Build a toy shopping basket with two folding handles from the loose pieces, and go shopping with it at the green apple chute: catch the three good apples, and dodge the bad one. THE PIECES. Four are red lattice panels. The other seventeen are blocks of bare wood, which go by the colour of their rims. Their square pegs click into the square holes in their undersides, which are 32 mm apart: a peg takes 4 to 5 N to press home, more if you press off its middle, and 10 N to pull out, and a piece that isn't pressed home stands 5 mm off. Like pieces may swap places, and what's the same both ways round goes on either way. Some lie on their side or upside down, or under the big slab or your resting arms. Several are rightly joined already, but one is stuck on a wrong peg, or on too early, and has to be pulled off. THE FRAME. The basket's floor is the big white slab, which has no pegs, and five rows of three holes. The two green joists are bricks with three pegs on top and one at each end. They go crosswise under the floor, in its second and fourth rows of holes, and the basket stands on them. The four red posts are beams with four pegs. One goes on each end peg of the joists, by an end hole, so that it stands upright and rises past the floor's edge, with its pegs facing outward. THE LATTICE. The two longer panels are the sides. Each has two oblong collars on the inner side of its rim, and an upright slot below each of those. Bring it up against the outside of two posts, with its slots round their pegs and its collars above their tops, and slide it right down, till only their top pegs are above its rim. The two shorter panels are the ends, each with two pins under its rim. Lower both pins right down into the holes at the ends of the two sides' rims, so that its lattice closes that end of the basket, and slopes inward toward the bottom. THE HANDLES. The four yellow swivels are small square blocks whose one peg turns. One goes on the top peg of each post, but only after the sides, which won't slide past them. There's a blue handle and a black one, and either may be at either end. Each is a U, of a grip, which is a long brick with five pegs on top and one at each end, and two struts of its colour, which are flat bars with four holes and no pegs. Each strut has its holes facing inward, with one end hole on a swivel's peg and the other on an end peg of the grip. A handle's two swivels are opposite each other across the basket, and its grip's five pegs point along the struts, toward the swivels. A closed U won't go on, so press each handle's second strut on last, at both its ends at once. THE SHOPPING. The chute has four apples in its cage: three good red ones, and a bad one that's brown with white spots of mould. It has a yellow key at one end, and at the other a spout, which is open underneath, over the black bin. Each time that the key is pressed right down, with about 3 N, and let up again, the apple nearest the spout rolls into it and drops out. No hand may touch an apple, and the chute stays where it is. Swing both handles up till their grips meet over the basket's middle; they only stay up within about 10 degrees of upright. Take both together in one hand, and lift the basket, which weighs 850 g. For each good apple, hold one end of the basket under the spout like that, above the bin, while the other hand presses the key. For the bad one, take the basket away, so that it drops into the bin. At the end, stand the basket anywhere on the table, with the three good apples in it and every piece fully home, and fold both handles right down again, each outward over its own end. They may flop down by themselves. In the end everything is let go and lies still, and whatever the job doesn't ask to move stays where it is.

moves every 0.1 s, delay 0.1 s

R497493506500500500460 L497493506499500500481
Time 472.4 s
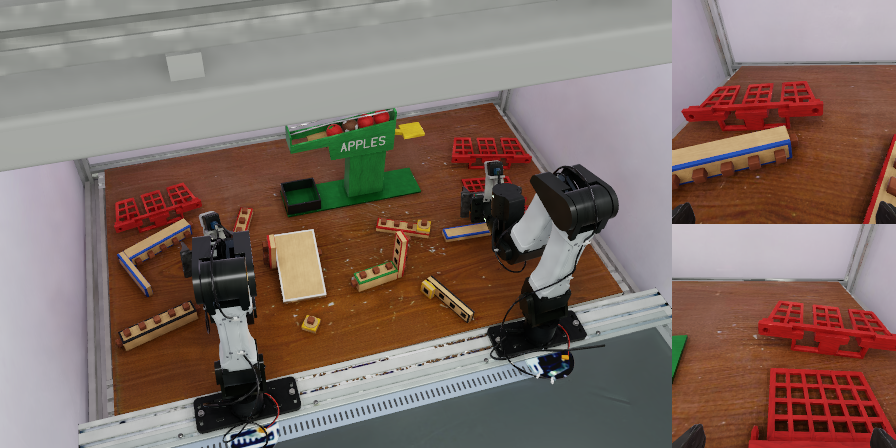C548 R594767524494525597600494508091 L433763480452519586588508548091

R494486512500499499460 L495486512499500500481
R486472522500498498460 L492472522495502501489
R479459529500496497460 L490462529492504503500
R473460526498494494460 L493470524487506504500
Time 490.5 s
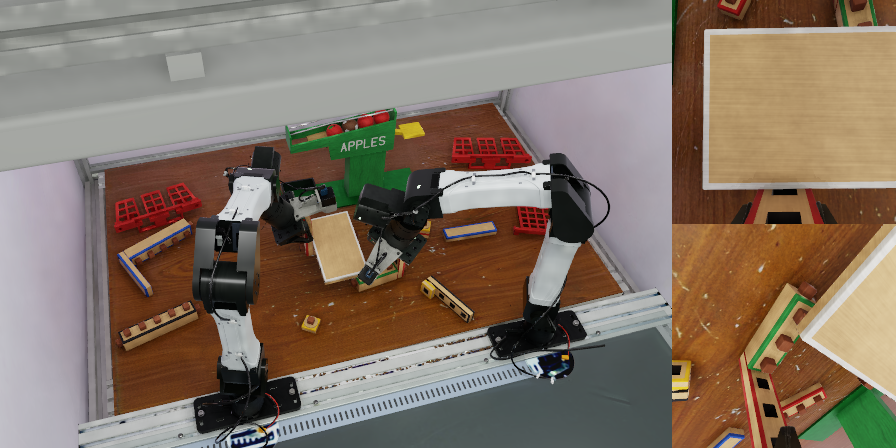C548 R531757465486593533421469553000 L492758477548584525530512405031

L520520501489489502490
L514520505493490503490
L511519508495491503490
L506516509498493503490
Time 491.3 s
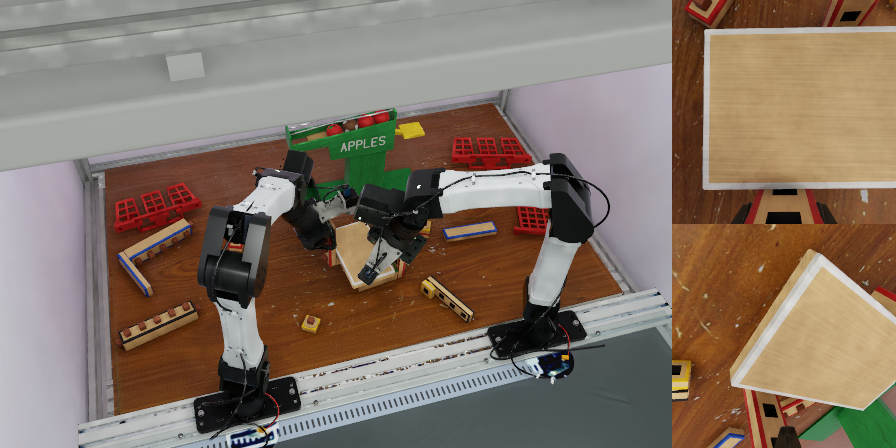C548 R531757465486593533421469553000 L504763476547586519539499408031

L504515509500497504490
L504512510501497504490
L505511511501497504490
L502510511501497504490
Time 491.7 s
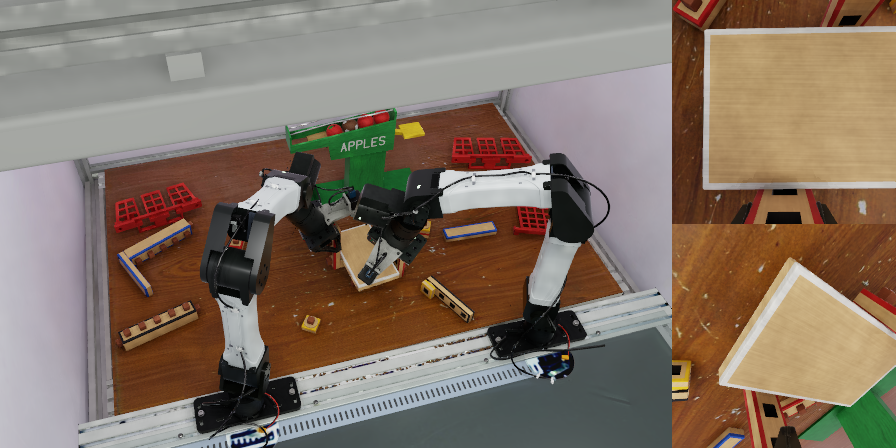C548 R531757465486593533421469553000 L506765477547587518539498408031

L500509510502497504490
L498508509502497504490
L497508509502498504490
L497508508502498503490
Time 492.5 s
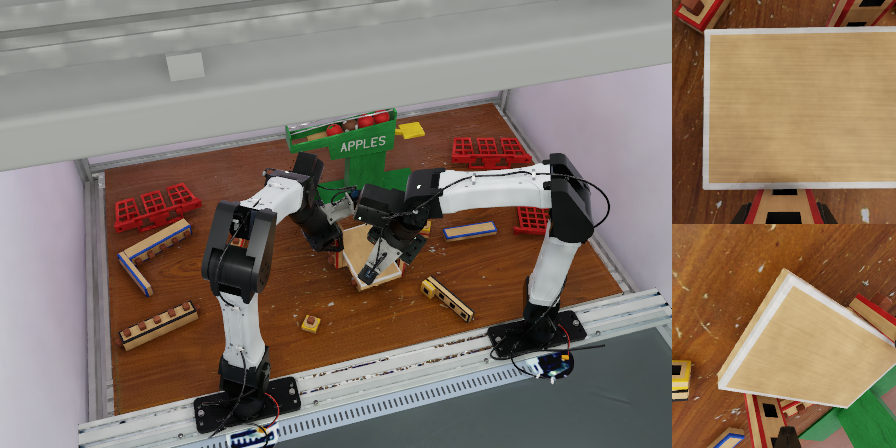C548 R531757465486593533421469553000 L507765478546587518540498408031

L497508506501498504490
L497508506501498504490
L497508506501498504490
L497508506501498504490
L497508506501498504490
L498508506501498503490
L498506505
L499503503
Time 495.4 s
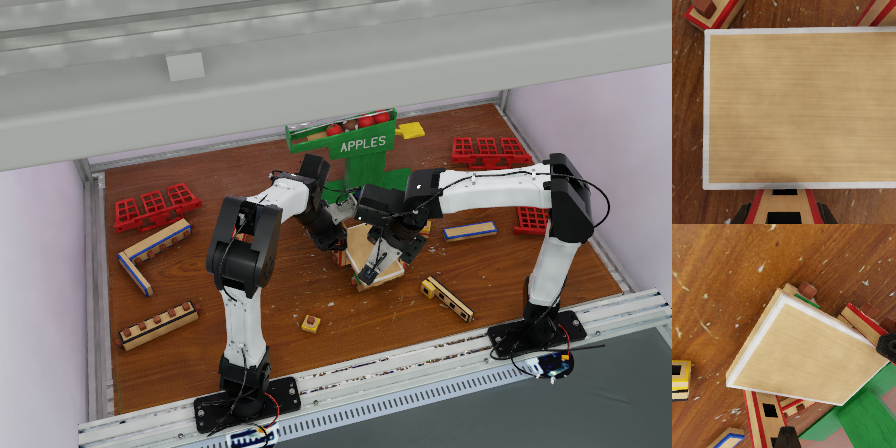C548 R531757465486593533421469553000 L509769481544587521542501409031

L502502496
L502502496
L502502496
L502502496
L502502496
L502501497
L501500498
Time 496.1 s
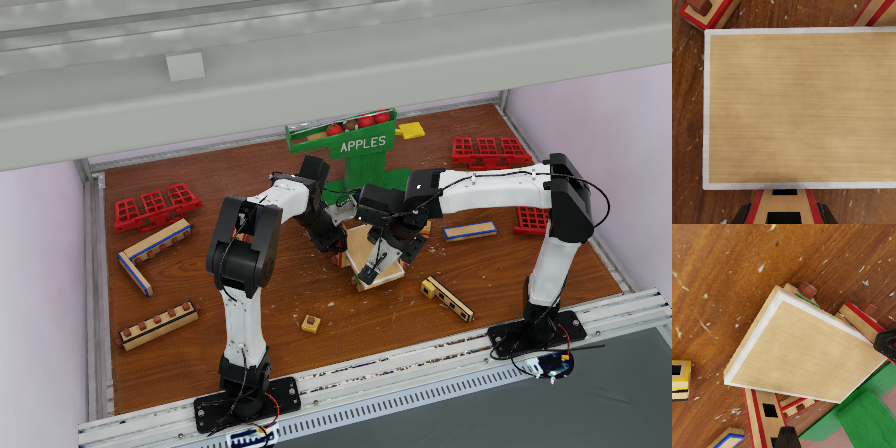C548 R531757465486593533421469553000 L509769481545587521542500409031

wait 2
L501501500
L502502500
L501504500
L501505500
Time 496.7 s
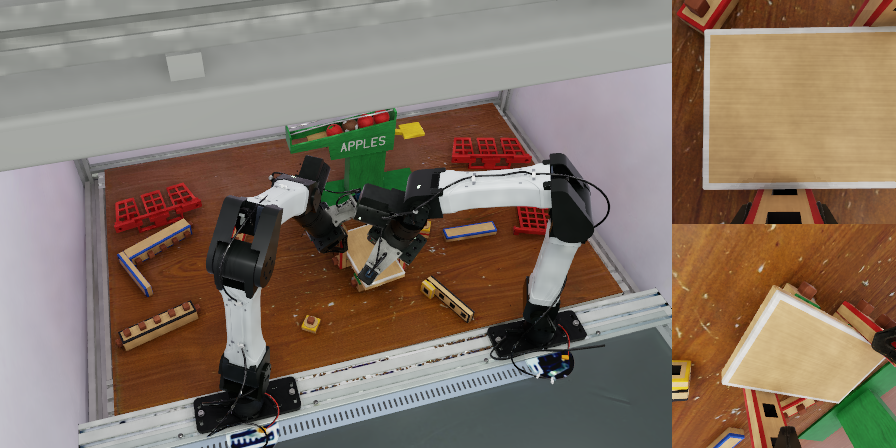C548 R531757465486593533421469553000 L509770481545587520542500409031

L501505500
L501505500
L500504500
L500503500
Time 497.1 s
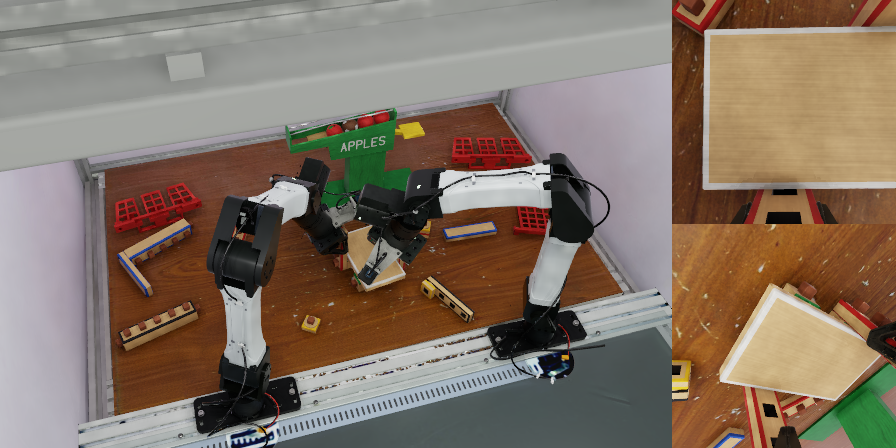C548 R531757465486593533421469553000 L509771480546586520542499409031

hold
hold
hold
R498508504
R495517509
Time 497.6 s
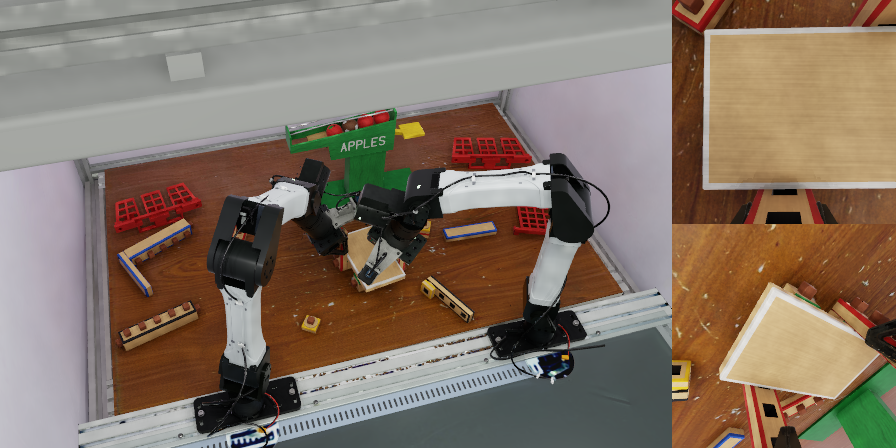C548 R531757465485593533421469553000 L509771480546586520542499409031

R493528514501500500500
R493539517
R495544517501500497500
R495541514
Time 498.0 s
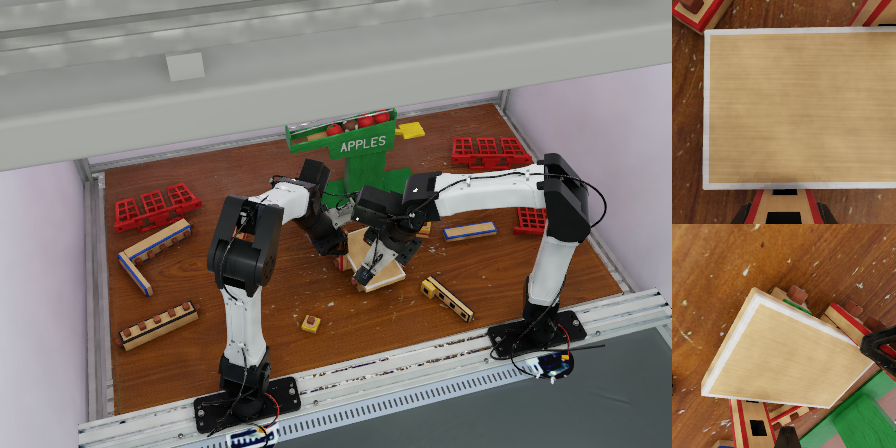C548 R529762468484593534421467552000 L509771480546586520542499409031

R496534509
R497529507
R500526505
R502525505
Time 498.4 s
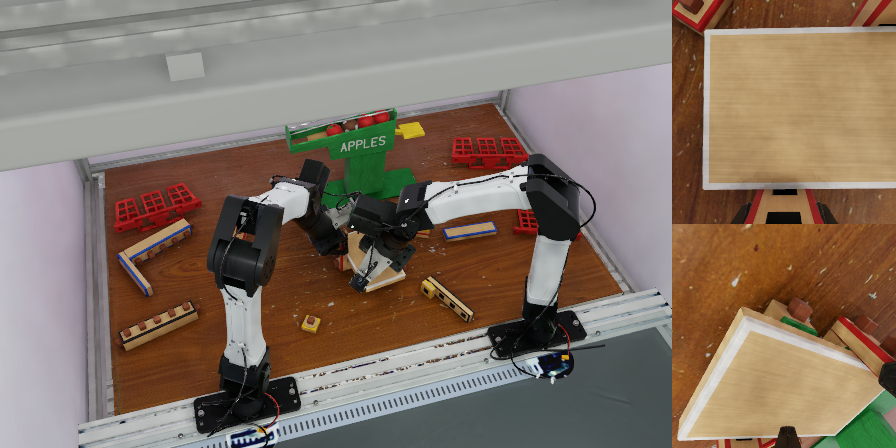C548 R527769469483592534421466552000 L509771480546586520542499409031

R506524502499500495500 L500502500
R510524501498500494500 L500503500
R513524499497500492500 L500504500
R516524497496500492500 L500504500
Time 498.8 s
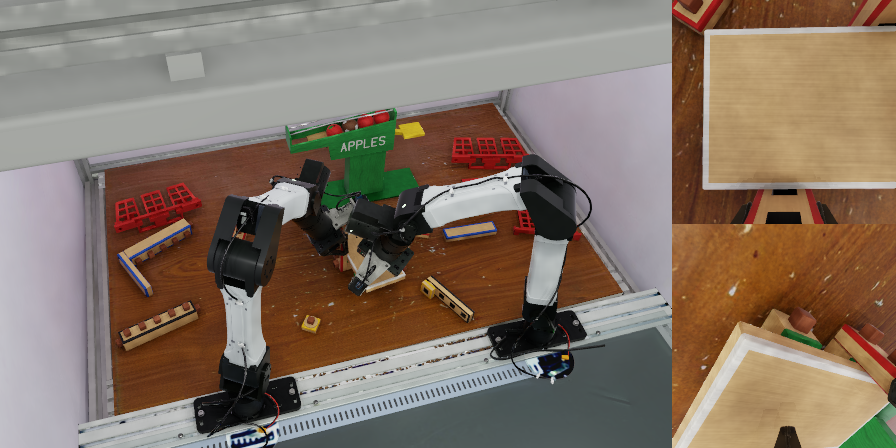C548 R526772470483592534421466551000 L510772480546586520542499409031

R517525496495500491500 L500504500
R519525495495500490500 L500504500
R519526495494500490500 L499504500
R521526494494500489500 L499504500
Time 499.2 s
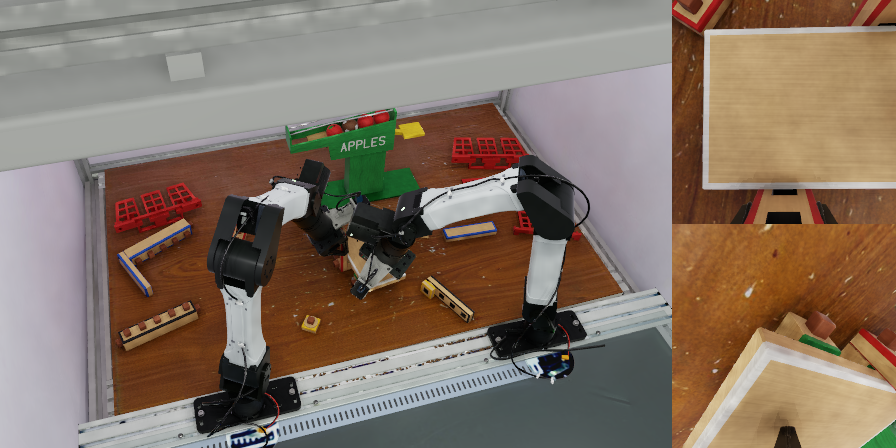C548 R528775469486593533420469552000 L510772480546586520542499409031

R522526493494500489500 L499504500
R524529492493500488500 L499504500
R527531491492500487500 L499503500
R530534489491500485500 L499503500
R532537488491500484500 L499503500
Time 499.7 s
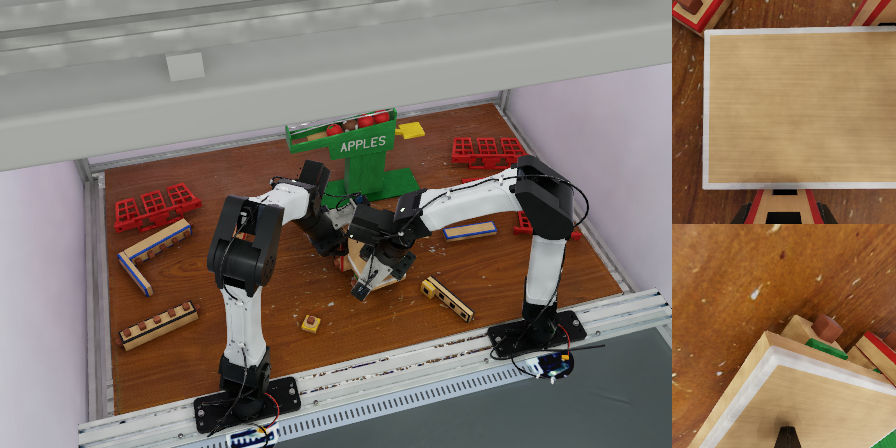C548 R528775469486593533420470552000 L510772480547586520542499409031

R535540486490500483500 L499503500
R536542485489500482500 L499503500
R539544484488500480500 L499502500
R539543484488500480500
R541544482487500480500
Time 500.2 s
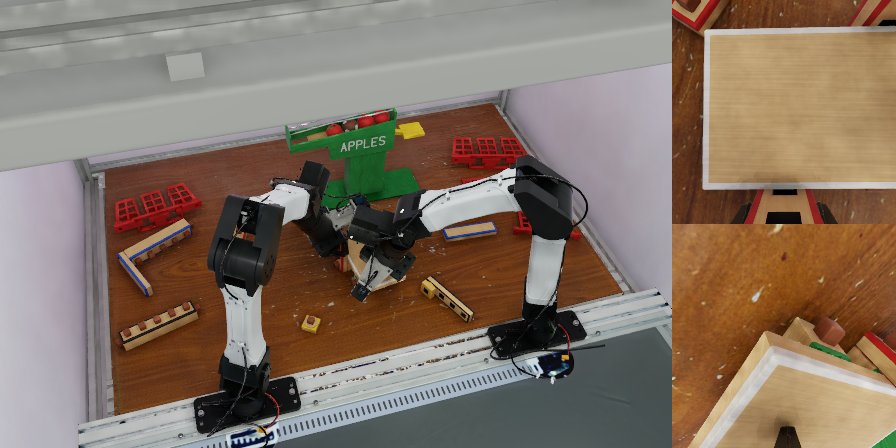C548 R528776469486594533420470552000 L510773481546586520541499409031

R543544482487500479500
R544546481487500479500
R546548480486500478500
R548550479485500477500
R548550479485500477500
R548550479486500477500
R548550479486500477500
R548550479486500477500
R548550479485500477500
R549551478485500476500
R549551478485500476500
R549551478485500476500
R549551478485500476500
R549551478485500476500
R549551478485500476500
R549551478485500476500
R549551478485500476500
R549551478485500476500
R549551478485500476500
R549551478485500476500
R549551478485500476500
R549551478485500476500
R549551478485500476500
R549551478485500476500
R549551478485500476500
R549551478485500476500
R549551478485500476500
R549551478485500476500
R549551478485500476500
R549551478485500476500
R549551478485500476500
R500500500500500500500 L500500500
hold
R502501499
R503502500
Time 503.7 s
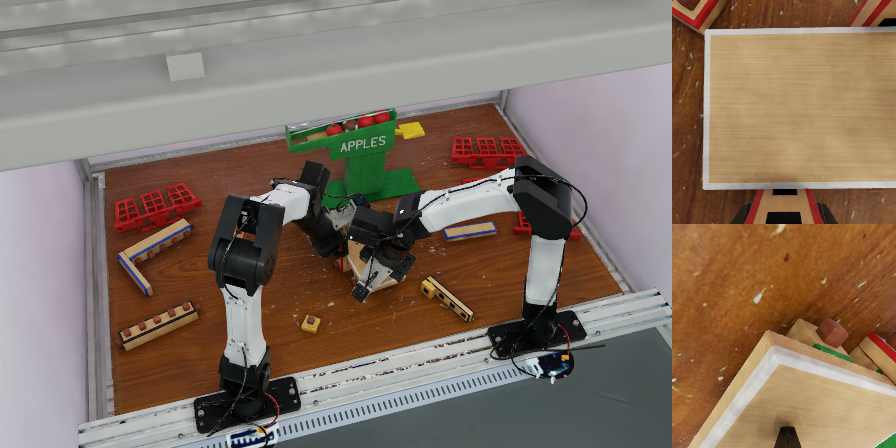C548 R528777469487594532420470552000 L510773480546587520542499409031

R503502500
R503502500
R504493498
R505484497
R505470494
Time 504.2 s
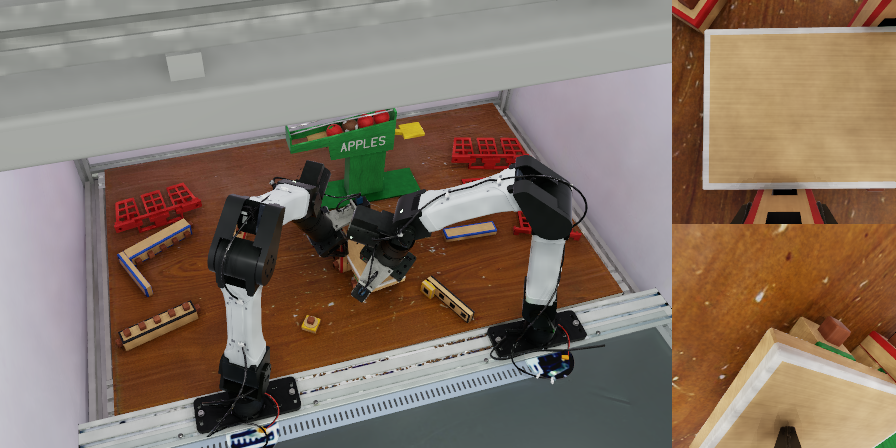C548 R529776469487594532420471552000 L509773480546587520542499409031

R506460492
R507465491
R511466491
R516467492499502496500
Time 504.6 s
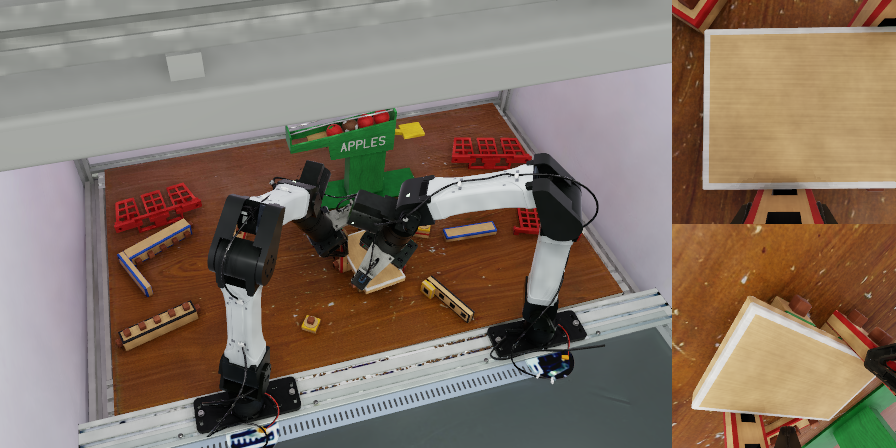C548 R527764468484593533420468551000 L509773480546587520542499409031

R516464492499503497500
R523463498501507500540
R530465504503512502540
R533471508504514502540
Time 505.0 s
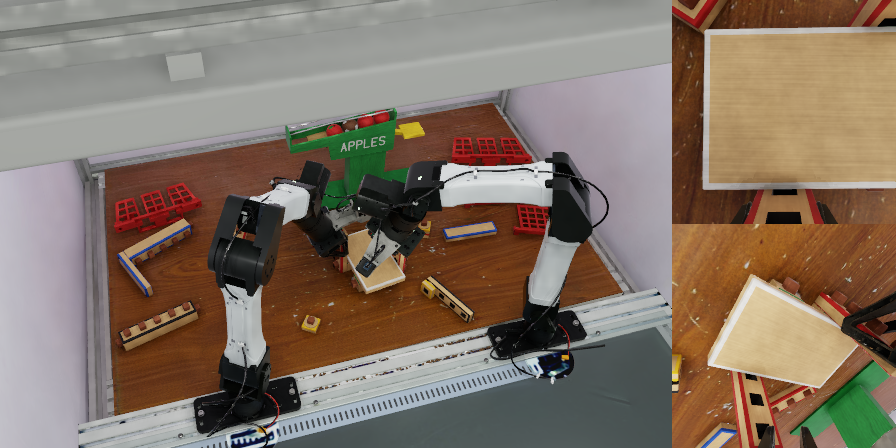C548 R530751466483593533422467553027 L509773480546587520542499409031

R533472513504518504533
R532472517505521505525
R530473521504524507509
R526475523504526508500
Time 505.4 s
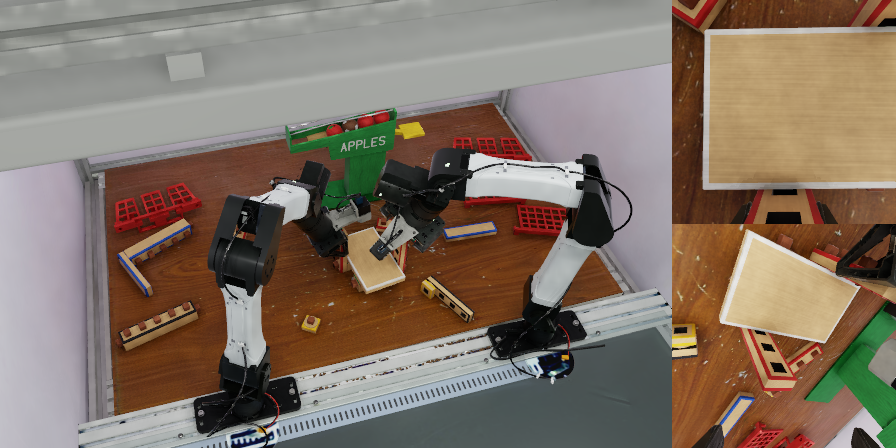C548 R539742469483590539433460562071 L509773480546587520542499409031

R521480523502526509500 L500499502500502500490
R517484524501527508500 L499498503500503500490
R513488524500527508500 L497497505500505500490
R509490525500527509500 L497497506500507499490
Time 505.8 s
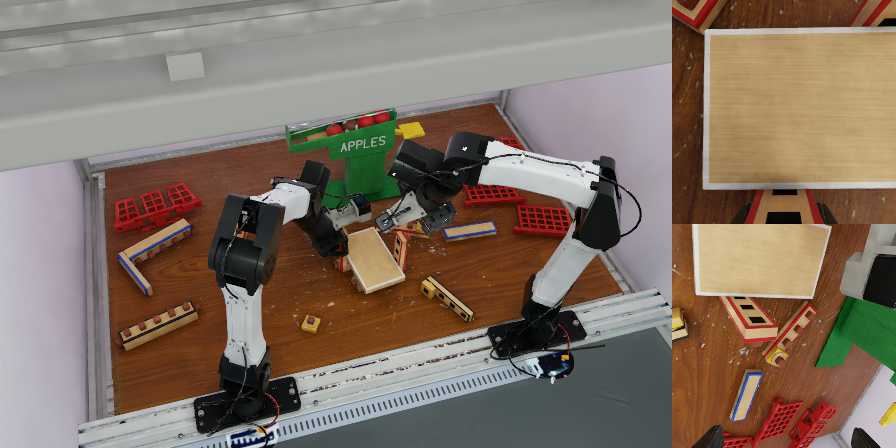C548 R545734475485588545454453575071 L510773481546587519541499409031

R505496527499527508500 L496497507500508499490
R502502528498527507500 L495497508500509499490
R498506531497527506500 L495497508501509499490
R497509532496527507500 L495497508501509499490
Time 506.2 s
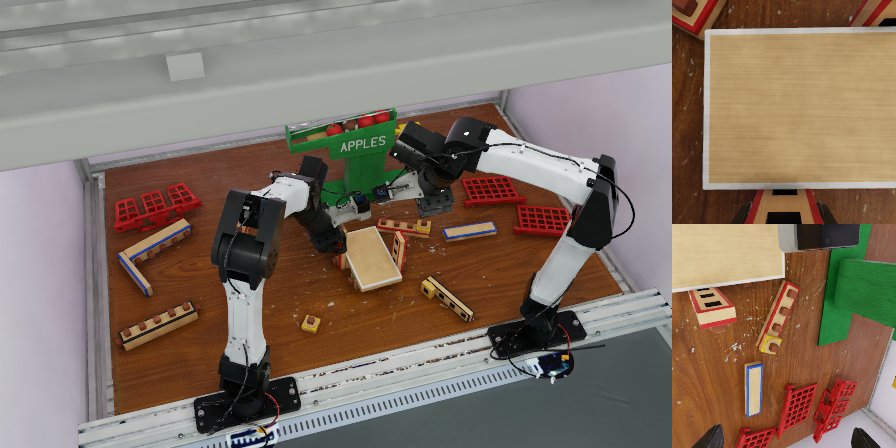C548 R547731483489587548479451585071 L509773483546587516534499406031

R495513535495527506500 L495497508501509498490
R493517536494527506500 L495497508501509498490
R490524536492525505500 L495498508500509498490
R491529535491524504500 L495498508500508499490
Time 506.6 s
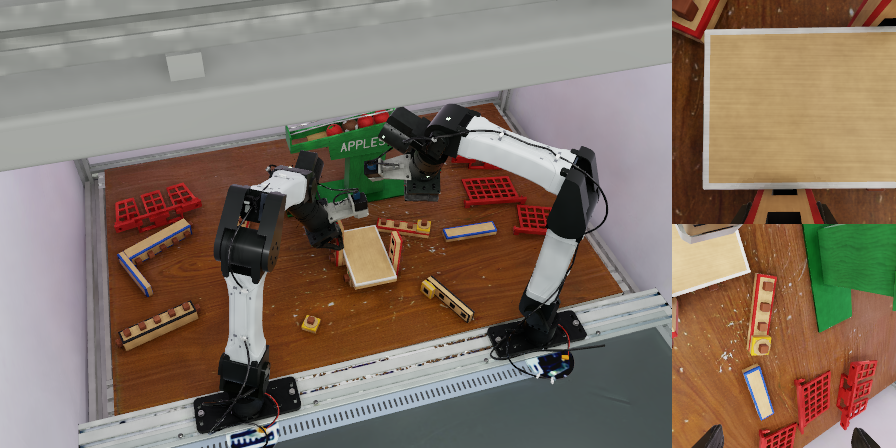C548 R545734495497588547504454588071 L507773485548587512526499404031

R493526527492518504500 L497497506500507499490
R494529524492516502500 L496498505501506499490
R494532524491514501500 L496498504501506498490
R493535527490514500500 L496498505500506498490
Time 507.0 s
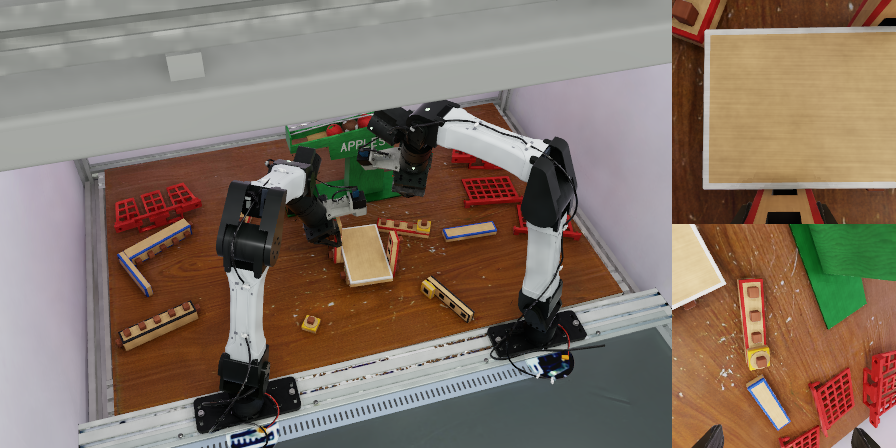C548 R544741504503592540521460589071 L507773487548587510520500402031

R497543524487512498500 L496498505500506498490
R501547519485510496500 L497499505500505498490
R502546514484508495500 L497499504500505498490
R504547508483504493500 L497499503500504499490
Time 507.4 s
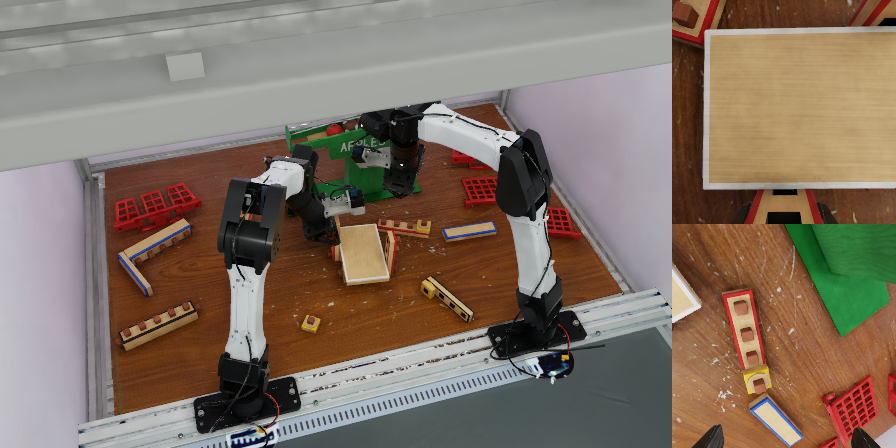C548 R543753512509595529531469590071 L506773488549587507515499401031

R506544502482501492500 L497499503500504499490
R508539497483499492500 L497500503500503499490
R508533493483497492500 L497500502
R509528490484495493500 L497500501
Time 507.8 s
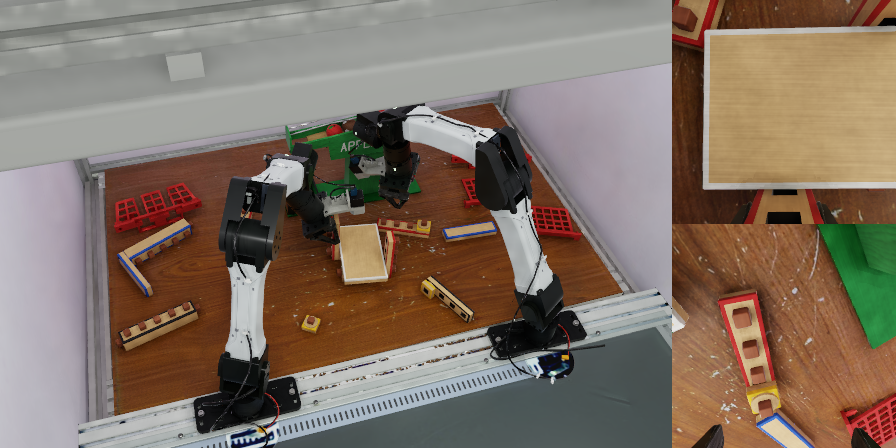C548 R543764515516598515531480593071 L506773489549587506512500401031

R509524490485494493500 L497500501
R509521490487495494500 L497499501
R509519491488496494500 L497500501
R509518490489496494500 L497500501
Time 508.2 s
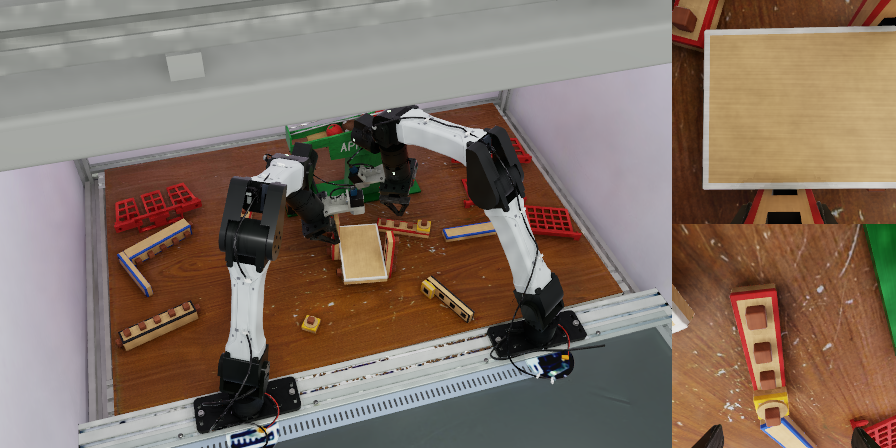C548 R544769513520598507526488596071 L506773489549587506512500401031

R509517490489495494500 L497500501
R509516491490496495500 L497500501
R508515491489496495500 L497499501
R508515490489496495500 L497500501
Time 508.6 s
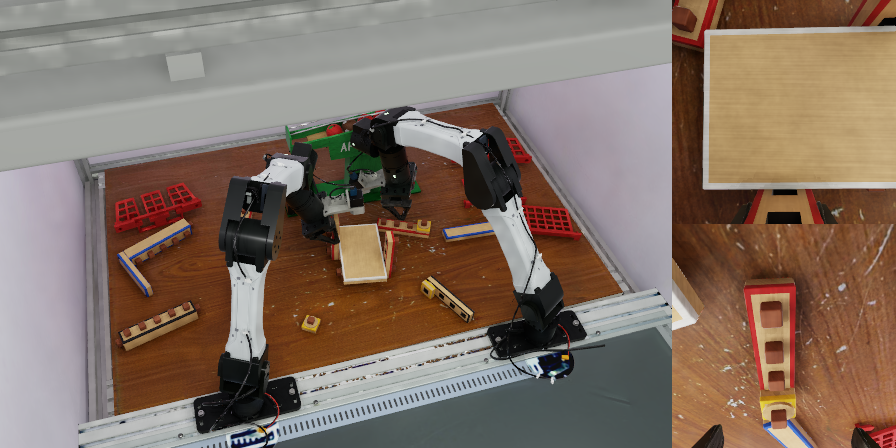C548 R545771512522598503522492597071 L506773489550587506512500401031

R508514491490497495500
R508513492492498495500
R508511494493499496500
R507511495494500496500
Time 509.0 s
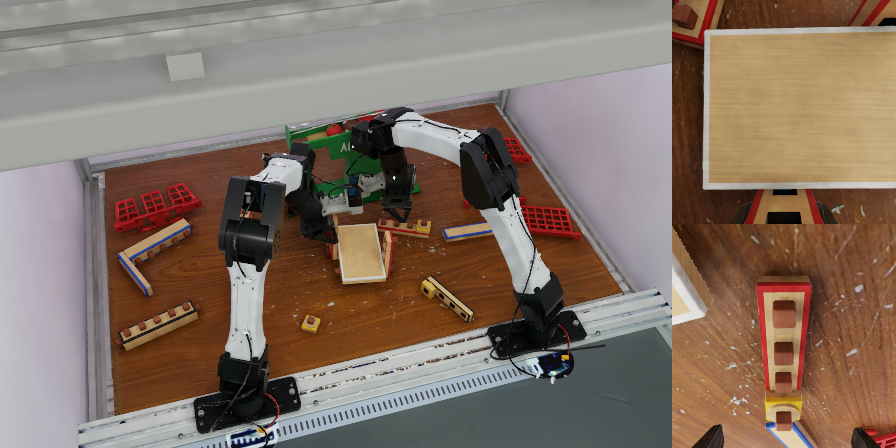C548 R545772511523597500519496598071 L505773489550587506511500401031

R507511495494500497500
R507511495494500497500
R507511495494500497500
R507511495494500496500
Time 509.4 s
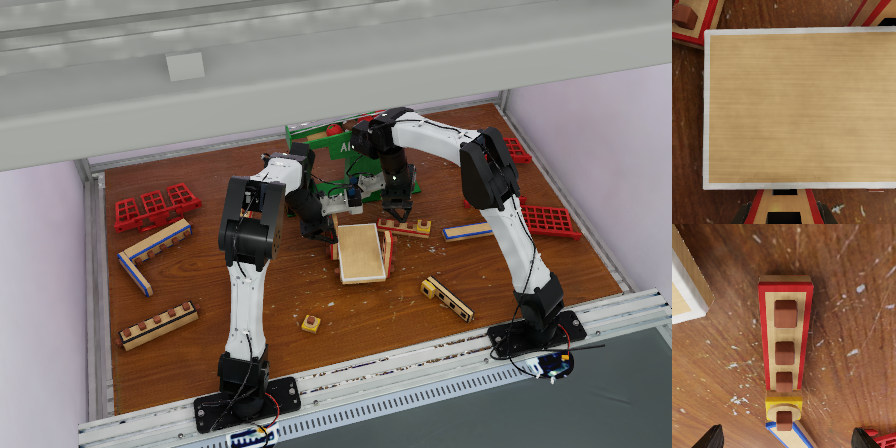C548 R545772511523597499518496598071 L505773489550586505511500401031

R507510495494500496500
R507510496495500497500
R505507497496500498500
R505506497496500498500
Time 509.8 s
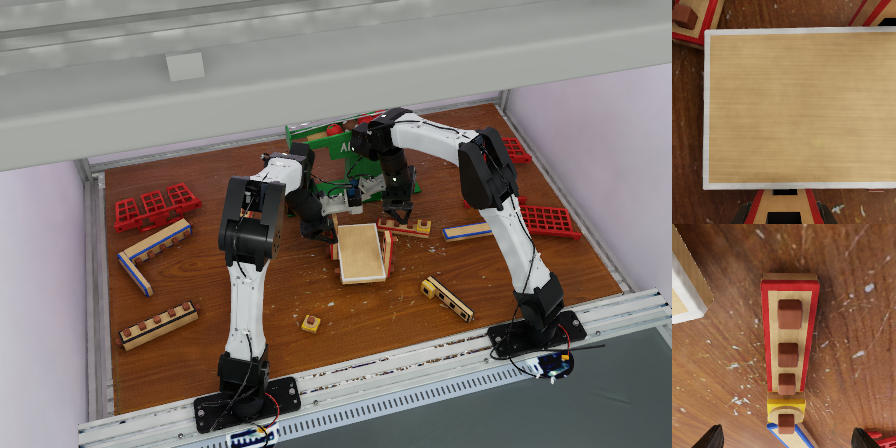C548 R546773510524597498518498598071 L505773489550586505511500401031

R504506497497501498500
R504506497497501498500
R504506497497501498500
R504506497497501498500
R504506497497501498500
R504506497497501498500
R504505497497500498500
R503503498
R502501498
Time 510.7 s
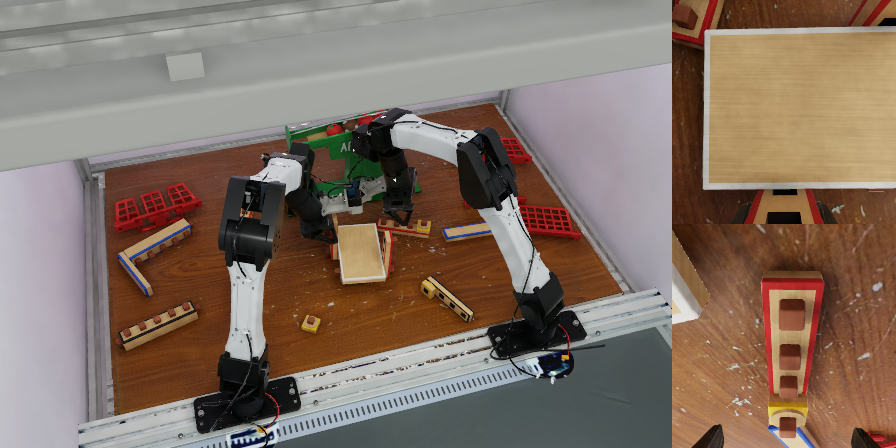C548 R547774510525597495519500598071 L505773489550586505511500401031

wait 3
R502505499
R503510499
R505518499
R506523500
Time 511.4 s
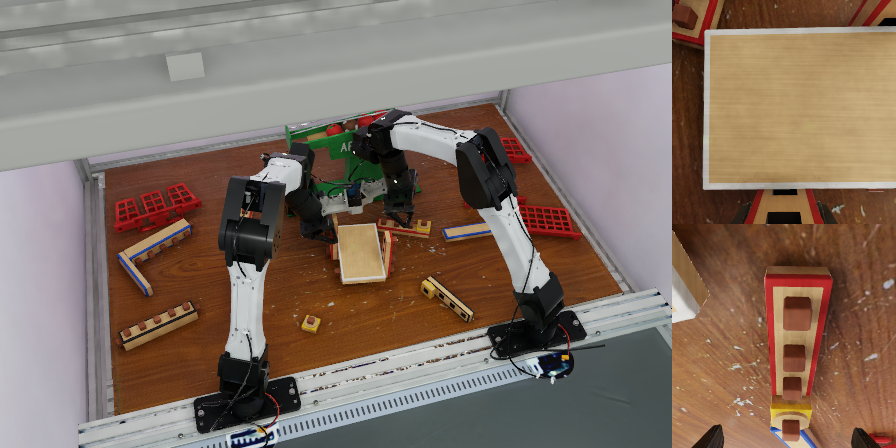C548 R548776509527596494519501598071 L505773489550586505511500401031

R503517502
R500514504502500502500
R499512506503500503500
R500513504503500502500
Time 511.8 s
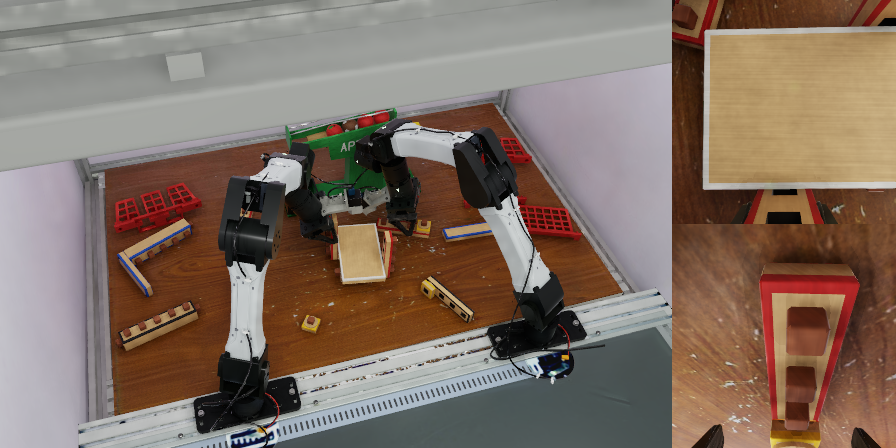C548 R550782509528596493519502598071 L505773489550586505511500401031

R501511503
R499508503
R499507503
R501508503
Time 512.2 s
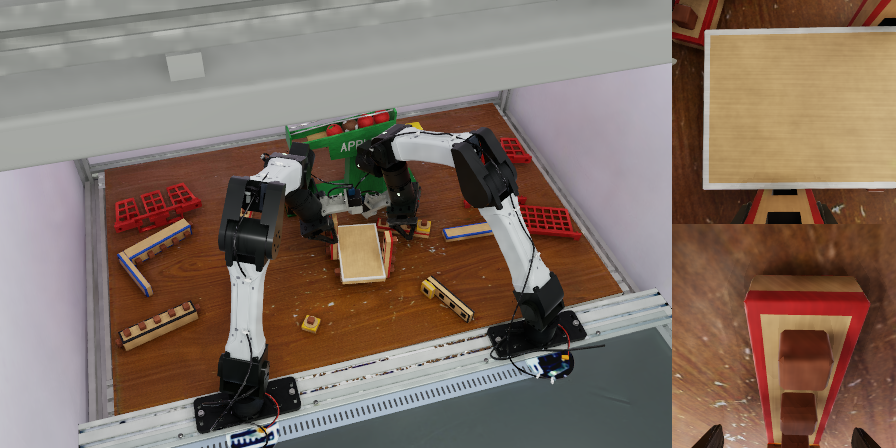C548 R550785509527596493520502598071 L505773489550586505511500401031

R501506503
R501505503
R501506503
R501505502
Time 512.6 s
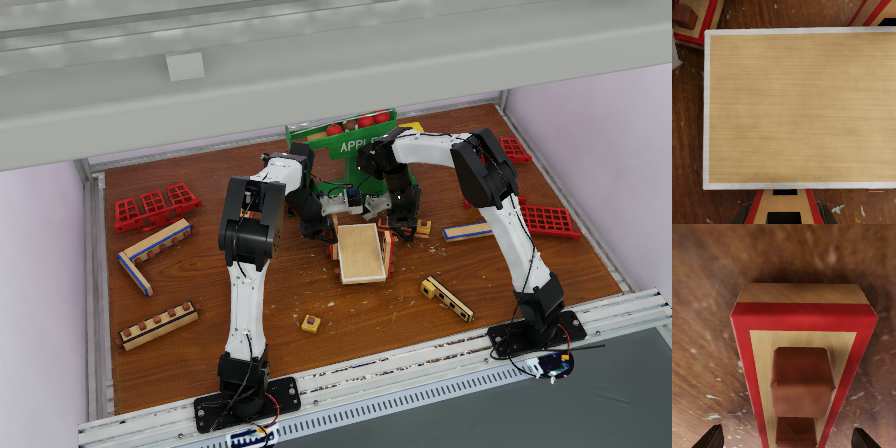C548 R551787509527596493520501598071 L505773489550586505511500401031

R500503502
R500501502
hold
hold
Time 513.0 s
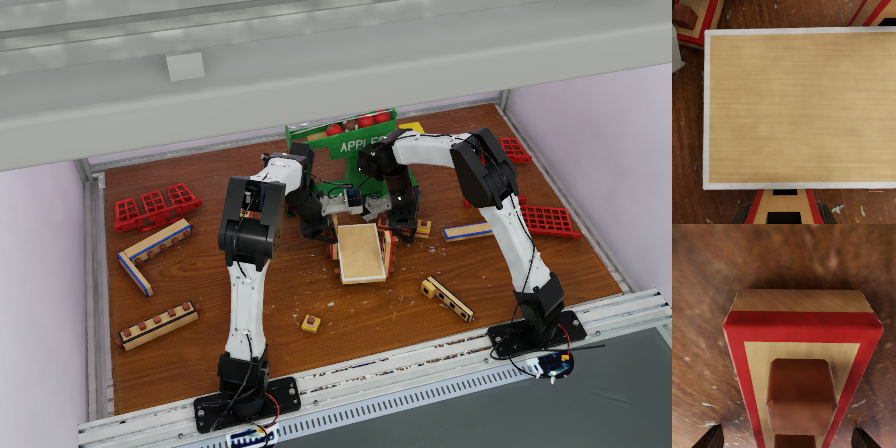C548 R551788509527596493520501598071 L505773489550586505511500401031

R500500501501499500460
R500500501501499500460
R500500501501499500460
R500500501501499501468
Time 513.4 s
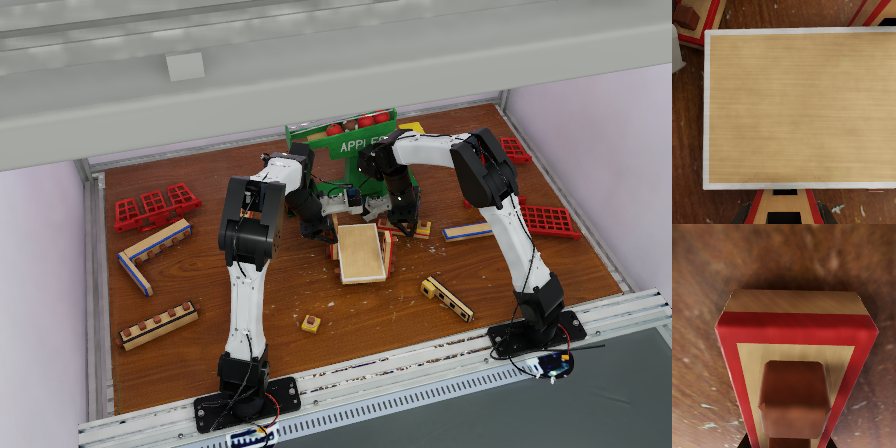C548 R551789509527596494520501598031 L505773489550586505511500401031

R500500501501499501470
R500500501501499501470
R500500501501499500470
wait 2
R500496501
R500491501
R499484501
R499477501
R499471501
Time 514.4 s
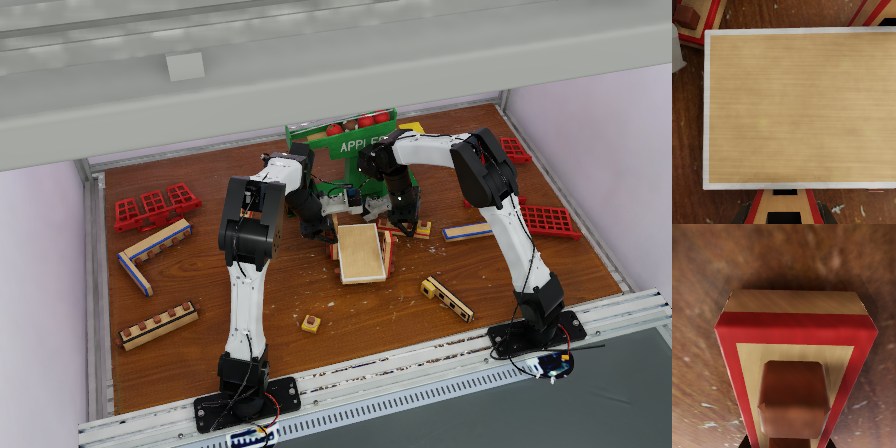C548 R551788509527596493519501598031 L505773489550586505511500401031

R498468502
R499472501
R499477501
R499481501502500502490
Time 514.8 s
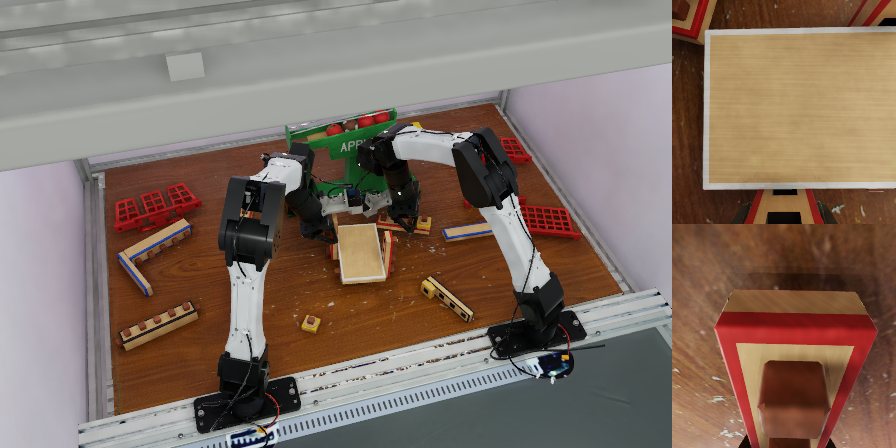C548 R551785509528596492519502598031 L505773489550586505511500401031

R498482502503500502490
R498482502503500503490
R498482502503500503490
R498482502503500503490
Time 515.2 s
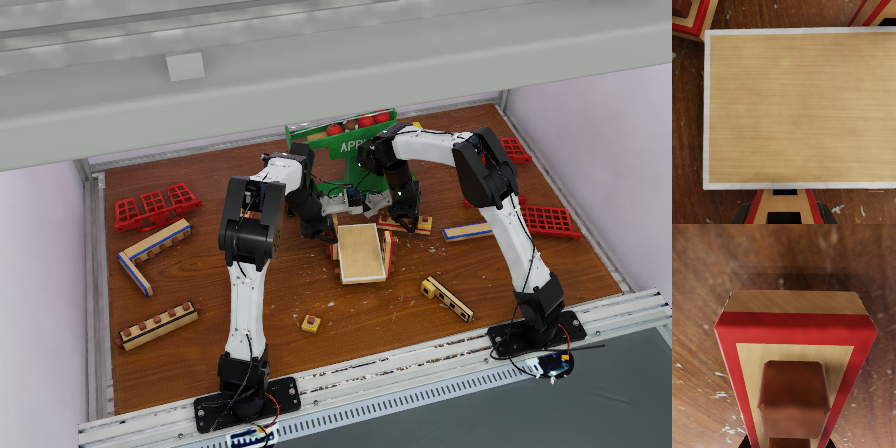C548 R551784509528596492519503598031 L505773489550586505511500401031

R498483502503500502490
R498484502503500502490
R498486502503500502490
R498488502
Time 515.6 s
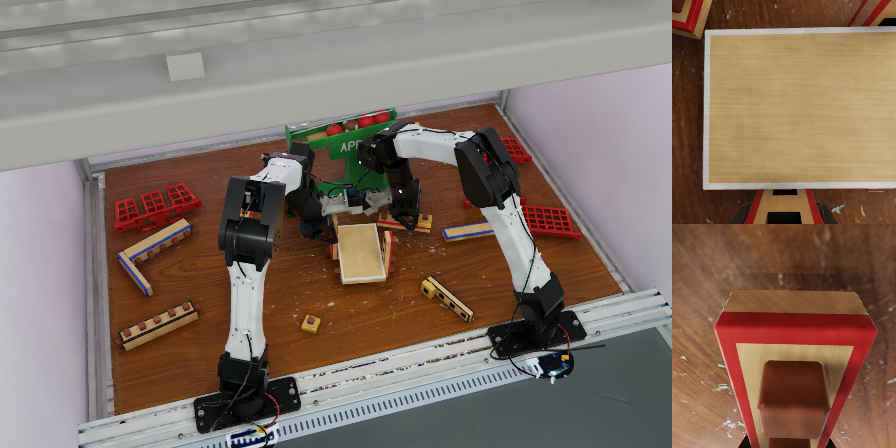C548 R551783509527596493519502598031 L505773489550586505511500401031

R499489501
R499490501
R499490501
R499490501
R499491501
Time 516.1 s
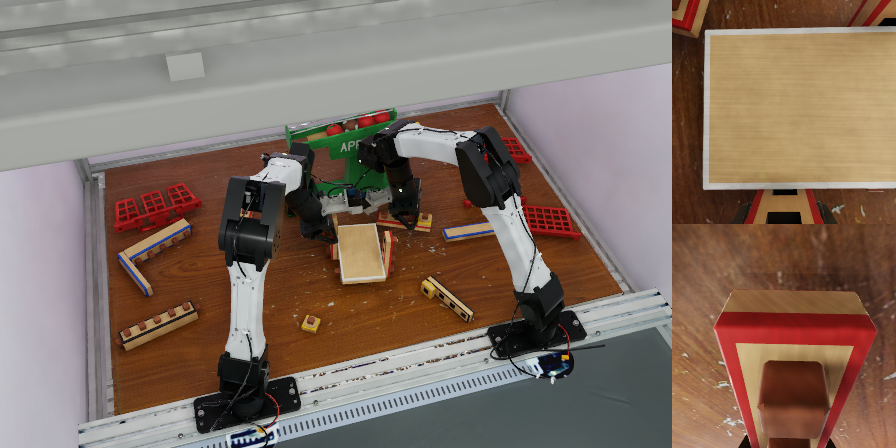C548 R551782509526596494519501598031 L505773489550586505511500401031

R499491501
R499491501
R499491501
R499492501
R499494501
R500497500
hold
